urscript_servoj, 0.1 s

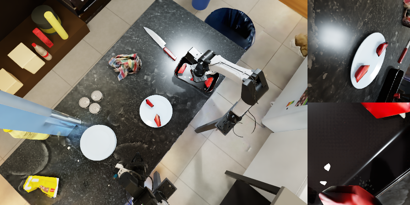R joints -1 101 75 -64 -2 119, 315 -309 91, -1 3 -100, -86 51 2, 28. L joints -1 45 33 -36 29 -63, 233 225 163, 58 -50 -65, 51 -40 76, 19. Camera 213 137 1143, 16 -16 -97, -71 -71 0
servoj([-0.0169, 1.7631, 1.3037, -1.1171, -0.0349, 2.0834]) # right
rq_move(181) # right
servoj([-0.0133, 0.7800, 0.5796, -0.6322, 0.5128, -1.1034]) # left
rq_move(204) # left

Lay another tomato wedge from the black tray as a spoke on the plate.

servoj([-0.0157, 1.7644, 1.3084, -1.1255, -0.0443, 2.0838]) # right
rq_move(193) # right
rq_move(202) # left
